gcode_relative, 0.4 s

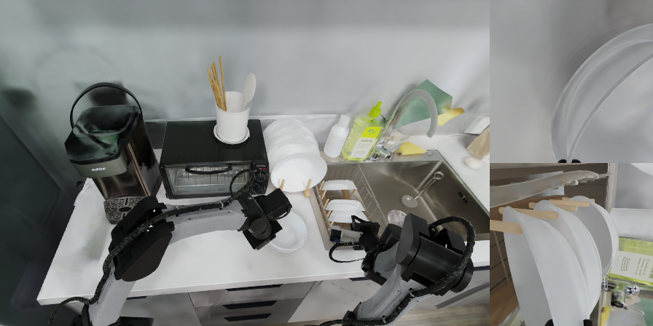R 353 -407 44, 92 10 -38, 38 2 92, 18. L 262 -106 66, 19 -30 -94, 51 -78 35, 4. Camera -113 -20 813, 68 0 -73, 3 -100 3

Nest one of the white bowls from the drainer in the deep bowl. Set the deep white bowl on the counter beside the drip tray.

T1 G91 G1 X10.2 Y-0.2 Z17.1 A-0.1 B-6.5 C-0.1 S8.9
T2 G91 G1 X-1.3 Y1.8 Z2.2 A0.3 B0.1 C0.0 S0.0
